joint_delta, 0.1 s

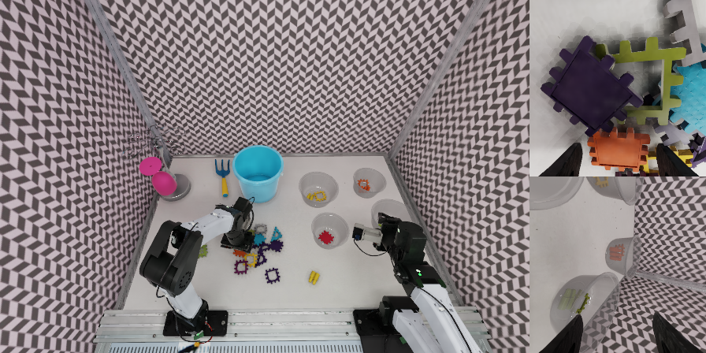R joints -2 37 21 -12 3 -89, 276 -318 156, 87 -7 -48, 48 -3 88, 63. L joints -25 96 53 -45 4 -10, 247 176 18, -2 -8 -100, -25 -96 8, 67. Camera -103 74 892, 63 1 -78, 0 -100 -1

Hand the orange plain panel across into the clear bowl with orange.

R500500500500500500501 L502507498504502497501
